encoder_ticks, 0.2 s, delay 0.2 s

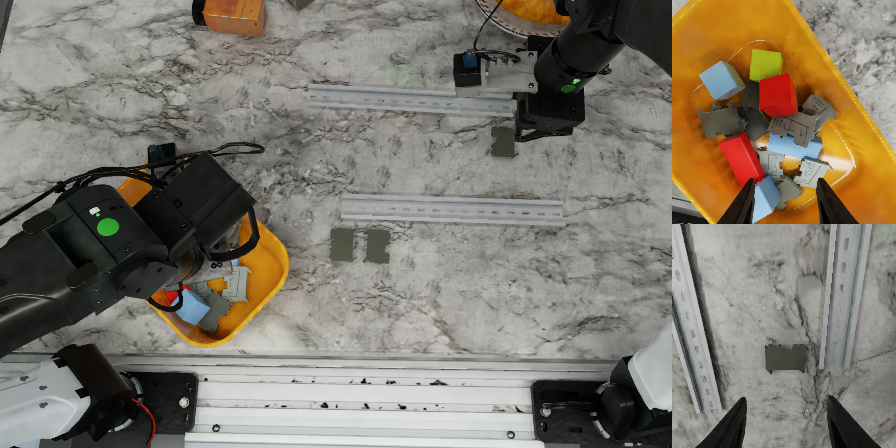R joints 12 109 85 -63 -10 -73, 354 -199 80, 1 17 -98, 100 -8 0, 55. L joints -45 66 46 -61 -16 -56, 171 197 91, 29 10 -95, 21 -98 -4, 43. Camera 7 -6 712, 30 6 -95, 2 -100 -5
2179,3287,3021,1328,1930,1213,55,1535,2804,2568,1350,1867,1413,43

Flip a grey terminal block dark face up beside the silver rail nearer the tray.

2179,3287,3021,1328,1930,1213,55,1478,2800,2606,1306,1942,1492,44
